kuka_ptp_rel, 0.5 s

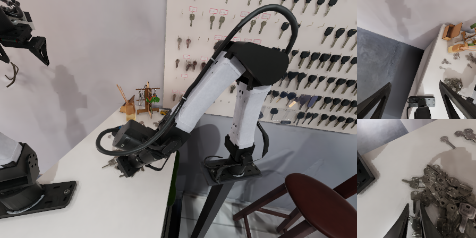R joints 90 102 44 6 24 39, 68 86 25, 40 56 -72, 71 -69 -14, 18. L joints 12 77 98 -86 6 11, 267 351 307, 45 0 -89, -1 -100 0, 92. Camera -261 11 415, 81 -25 -52, -23 -97 11

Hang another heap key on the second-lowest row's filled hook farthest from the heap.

R: PTP_REL {A1 0.06, A2 1.42, A3 -0.26, A4 1.57, A5 -0.01, A6 0.03}
R: GRIP(17.6)
